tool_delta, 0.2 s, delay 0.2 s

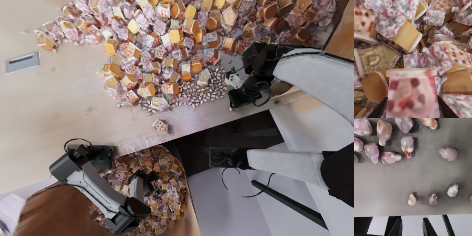R 254 476 149, 6 99 -16, 95 -1 30, 26. L -158 930 -293, 29 90 -33, -74 -1 -67, 56. Camera 528, 1 98 19, 100 -1 0

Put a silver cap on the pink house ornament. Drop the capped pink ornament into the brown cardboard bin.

R500500500500500500499 L488499506501497500527
